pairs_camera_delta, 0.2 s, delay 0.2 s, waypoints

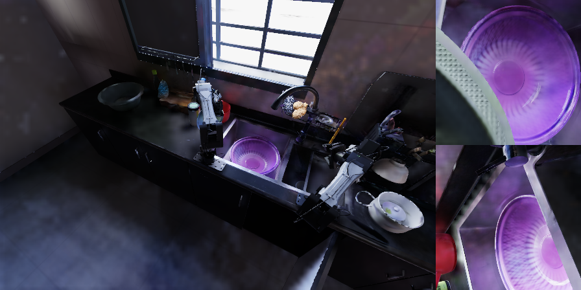R 523 34 860, -9 -24 97, 32 91 26, 65. L 22 -174 1022, 55 29 78, 83 -10 -55, 8. Camera 1068, -1 -69 -73

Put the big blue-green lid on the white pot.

R: position x=-60 y=-14 z=+14 rotation rx=+8.2 ry=-18.7 rz=+1.2 grip=+1 | L: position x=+70 y=-6 z=-36 rotation rx=-3.4 ry=+15.5 rz=-9.0 grip=-8
